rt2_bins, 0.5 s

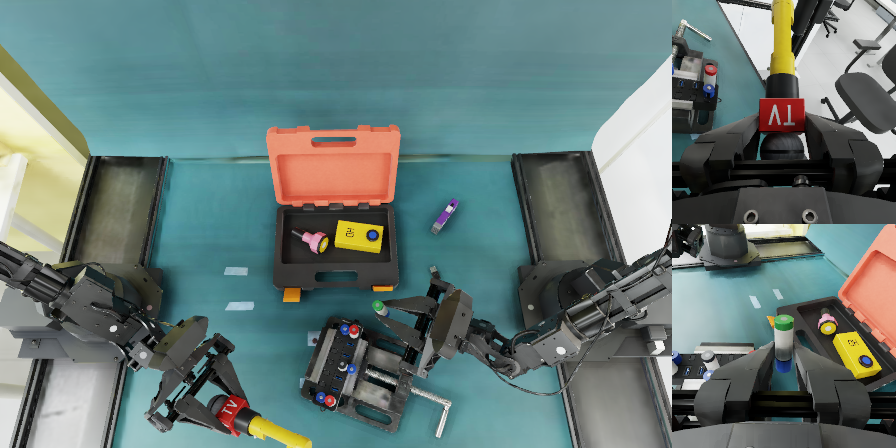R -35 -76 170, 43 84 -33, 90 -42 11, 15. L -194 162 166, -58 -74 -35, -81 46 37, 40. Camera -202 -7 873, 42 1 -91, 0 -100 -2

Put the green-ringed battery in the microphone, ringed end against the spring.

0 128 128 128 128 128 128 255 165 95 151 91 135 156 255
